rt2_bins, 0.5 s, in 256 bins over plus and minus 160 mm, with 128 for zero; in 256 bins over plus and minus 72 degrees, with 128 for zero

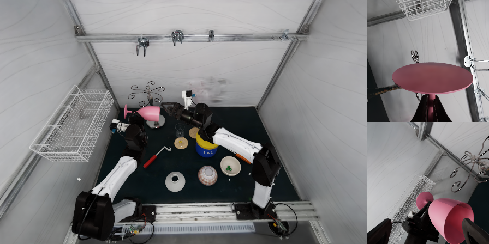R 387 136 381, 47 88 12, 56 -19 -81, 92. L 397 308 335, 95 30 10, -3 -25 97, 8. Camera -131 64 888, 64 -1 -77, -2 -100 0

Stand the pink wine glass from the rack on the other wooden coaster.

0 128 128 127 128 128 128 0 141 112 111 88 109 133 255
